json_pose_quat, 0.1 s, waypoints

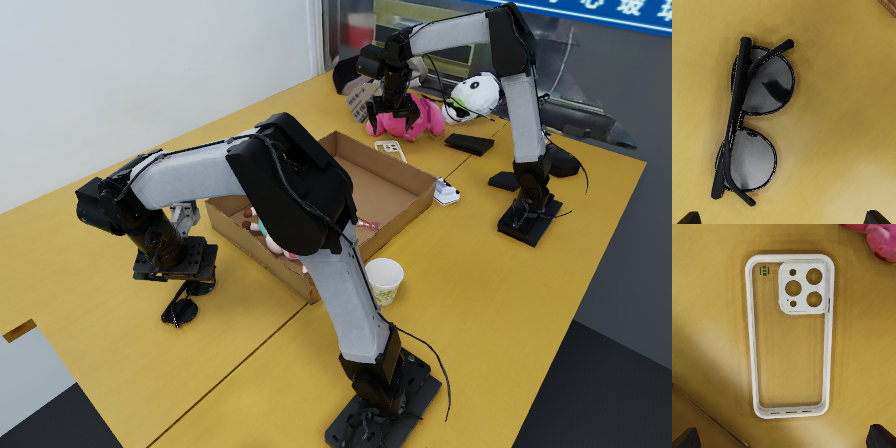R 405 -303 108, 11 -19 -97, -70 -71 6, 88. L 373 382 106, 18 -24 -95, -79 -61 1, 81. Camera -134 586 651, 48 -58 -66, -77 -64 1
{"right": {"position": [0.405, -0.303, 0.108], "rotation": [0.067, 0.921, -0.373, 0.090], "gripper": 0.088}, "left": {"position": [0.373, 0.382, 0.106], "rotation": [0.070, 0.888, -0.435, 0.134], "gripper": 0.081}}

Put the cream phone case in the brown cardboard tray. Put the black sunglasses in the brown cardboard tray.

{"right": {"position": [0.404, -0.312, 0.107], "rotation": [0.042, 0.922, -0.371, 0.098], "gripper": 0.094}, "left": {"position": [0.383, 0.409, 0.102], "rotation": [0.101, 0.844, -0.504, 0.156], "gripper": 0.082}}
